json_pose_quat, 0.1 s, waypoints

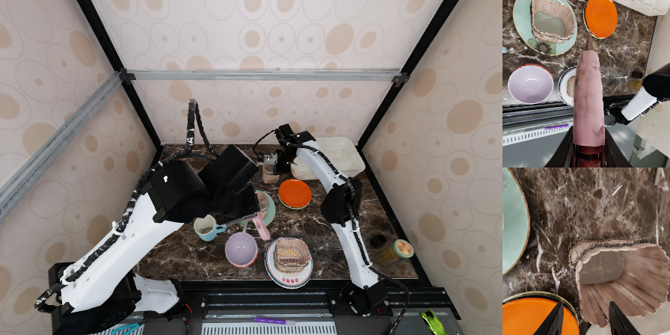R 497 -59 107, 22 25 -94, 98 -7 21, 44. L 174 59 343, 28 -44 -85, 10 -87 48, 23. Camera -57 66 794, 64 -2 -77, -1 -100 1
{"right": {"position": [0.497, -0.059, 0.107], "rotation": [0.013, -0.712, -0.682, -0.169], "gripper": 0.044}, "left": {"position": [0.174, 0.059, 0.343], "rotation": [0.240, 0.959, 0.083, 0.128], "gripper": 0.023}}

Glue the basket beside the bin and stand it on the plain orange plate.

{"right": {"position": [0.499, -0.052, 0.080], "rotation": [0.016, -0.712, -0.685, -0.155]}, "left": {"position": [0.175, 0.059, 0.342], "rotation": [0.242, 0.958, 0.084, 0.127], "gripper": 0.000}}
